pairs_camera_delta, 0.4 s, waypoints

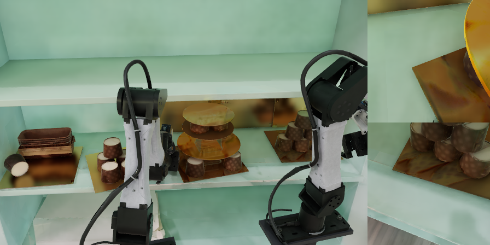R 473 68 1006, -33 20 92, 91 -18 36, 91. L -53 116 1189, 16 -6 99, 98 9 -15, 0. Camera 680, 0 -88 -48

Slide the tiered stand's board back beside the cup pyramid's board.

R: position x=+0 y=+0 z=+0 grip=+1 | L: position x=+13 y=+3 z=+2 rotation rx=-1.2 ry=+2.9 rz=+1.4
